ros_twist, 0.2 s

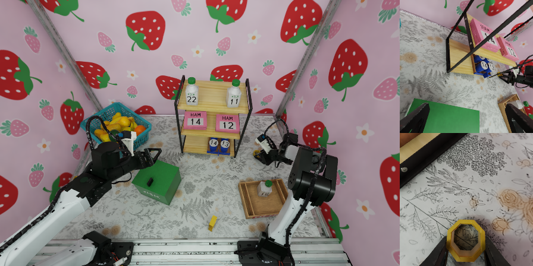R 430 -379 15, 51 42 -75, 61 -80 -2, 40. L 312 134 227, 72 -54 -44, -23 -79 57, 91. Camera -52 -59 791, 63 0 -77, -1 -100 0

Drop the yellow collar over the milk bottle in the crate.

right_twist: {linear: {x: -0.124, y: 0.017, z: 0.132}, angular: {x: -0.07, y: 0.36, z: 0.06}}
right_gripper: {position: 0.000}
left_twist: {linear: {x: 0.000, y: 0.000, z: 0.000}, angular: {x: 0.00, y: 0.00, z: 0.00}}
left_gripper: {position: 0.091}
